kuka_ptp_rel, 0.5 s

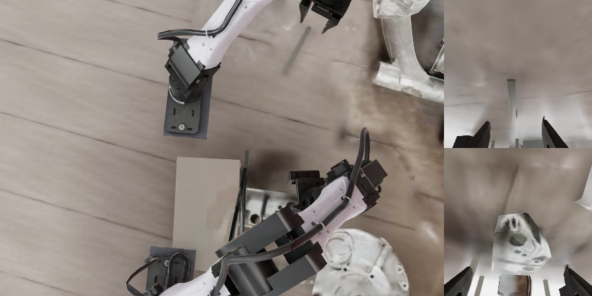R joints 38 129 86 -62 -7 28, 255 -2 77, -29 -6 -96, 16 -99 1, 92. L joints 40 133 90 -64 9 -26, 280 434 66, -14 -30 -94, 92 -39 -2, 51. Camera 105 -73 1089, -2 18 -98, 100 9 0

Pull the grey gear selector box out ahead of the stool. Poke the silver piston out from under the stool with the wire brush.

R: PTP_REL {A1 2.08, A2 -4.26, A3 -9.23, A4 12.03, A5 3.57, A6 -2.48}
L: PTP_REL {A1 0.23, A2 1.05, A3 -0.39, A4 1.42, A5 -0.08, A6 0.22}
L: GRIP(50.1)
